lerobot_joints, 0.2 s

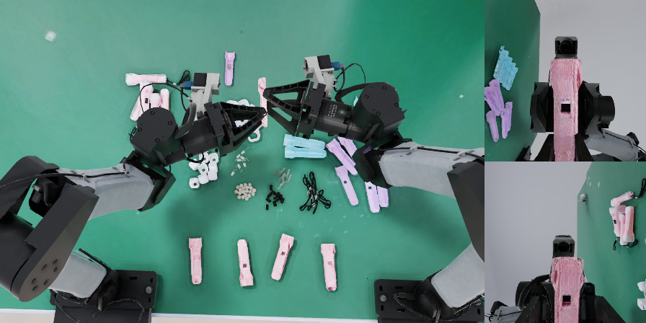R joints 28 106 41 63 -46 89, 330 6 182, 27 96 -3, -2 -3 -100, 48. L joints -29 96 28 66 37 -91, 300 24 184, 40 -92 -2, 4 -1 100, 18. Camera 17 39 819, 30 2 -95, 3 -100 -1
{"right_j1.pos": 28.5, "right_j2.pos": 105.7, "right_j3.pos": 40.9, "right_j4.pos": 62.5, "right_j5.pos": -45.8, "right_j6.pos": 89.0, "right_grip.pos": 52, "left_j1.pos": -29.5, "left_j2.pos": 95.6, "left_j3.pos": 27.7, "left_j4.pos": 66.3, "left_j5.pos": 37.1, "left_j6.pos": -90.7, "left_grip.pos": 20}

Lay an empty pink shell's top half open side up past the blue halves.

{"right_j1.pos": 28.7, "right_j2.pos": 105.9, "right_j3.pos": 41.1, "right_j4.pos": 62.8, "right_j5.pos": -45.2, "right_j6.pos": 89.9, "right_grip.pos": 50, "left_j1.pos": -29.5, "left_j2.pos": 95.6, "left_j3.pos": 27.7, "left_j4.pos": 66.3, "left_j5.pos": 37.1, "left_j6.pos": -90.7, "left_grip.pos": 5}
